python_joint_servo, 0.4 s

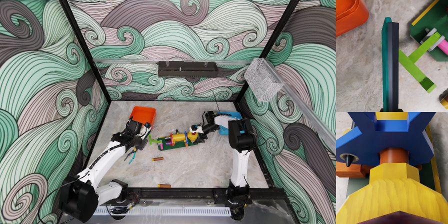R joints 9 126 83 -51 -49 -94, 360 -124 30, -14 74 -66, 98 19 0, 82. L joints -19 67 49 -43 0 15, 270 207 137, 47 -17 -87, -53 -84 -12, 12. Camera -135 54 887, 65 0 -76, 1 -100 1
right.servo_j([0.152, 2.198, 1.445, -0.889, -0.848, -1.648])
right.gripper.move(0.082)
left.servo_j([-0.330, 1.175, 0.861, -0.748, 0.007, 0.253])
left.gripper.move(0.012)

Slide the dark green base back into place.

right.servo_j([0.101, 2.213, 1.469, -0.935, -0.793, -1.728])
right.gripper.move(0.071)
left.gripper.move(0.000)
